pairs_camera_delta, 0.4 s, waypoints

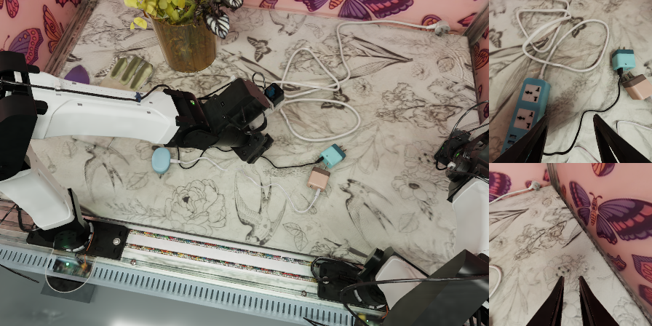R 442 -30 658, 46 -26 85, 79 55 -26, 24. L 29 -62 722, 47 -2 88, 62 72 -31, 65. Camera 700, 0 -43 -90

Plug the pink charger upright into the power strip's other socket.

R: position x=+0 y=+0 z=+0 rotation rx=+0.1 ry=+0.1 rz=+0.0 grip=+1 | L: position x=+89 y=+59 z=-19 rotation rx=+10.0 ry=+0.0 rz=-22.2 grip=-1
